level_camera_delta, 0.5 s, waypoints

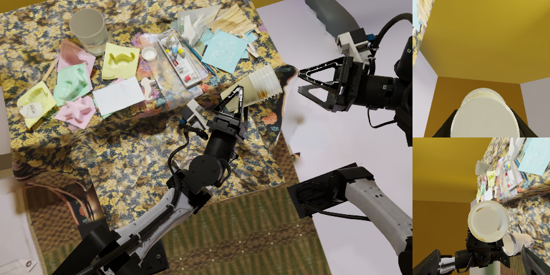R 195 501 245, -91 29 28, 32 94 9, 92. L 75 555 238, 38 -19 91, -29 -95 -8, 56. Camera 848, 0 97 26, 100 0 0

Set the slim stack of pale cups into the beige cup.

R501500500501500500500 L504491498502502498496
